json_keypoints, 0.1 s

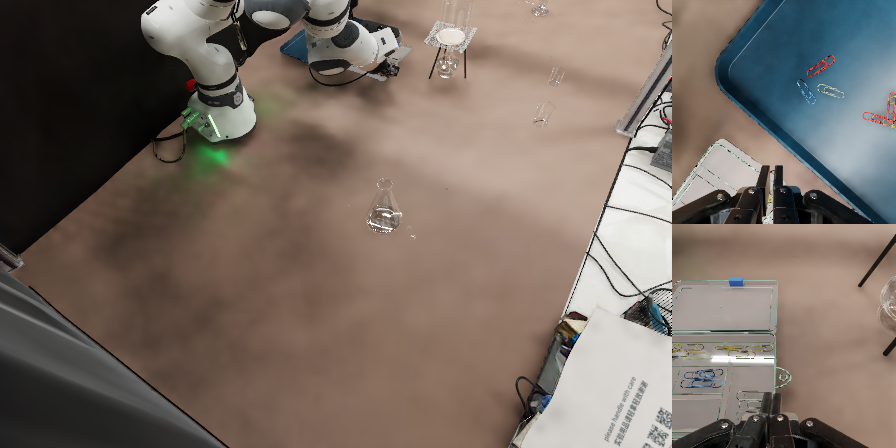R 286 -105 23, -1 65 -76, 100 1 0, 3. L 118 -62 69, 2 -1 -100, -61 79 -2, 7. Camera 845 -1142 900, -36 44 -82, 83 55 -7
{"right": {"points": [287.1, -182.9, 115.0, 275.1, -105.6, 23.3, 297.7, -105.4, 23.3]}, "left": {"points": [114.7, -61.0, 188.9, 109.2, -51.4, 68.7, 125.8, -72.8, 69.2]}}

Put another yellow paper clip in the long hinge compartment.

{"right": {"points": [287.2, -182.9, 115.1, 276.5, -105.5, 23.4, 296.5, -105.4, 23.4]}, "left": {"points": [188.0, -50.6, 183.3, 186.4, -36.7, 63.3, 191.0, -63.1, 63.2]}}
